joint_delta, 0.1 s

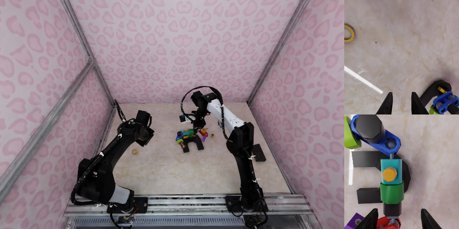R joints 26 131 130 -81 -11 -72, 407 -66 138, 2 24 -97, 99 15 6, 54. L joints -16 82 65 -51 0 -69, 315 212 142, 35 -11 -93, 73 -59 35, 25. Camera -133 67 872, 66 0 -75, -1 -100 -1

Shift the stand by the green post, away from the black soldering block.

R500504499480481496501 L501505500503498502501
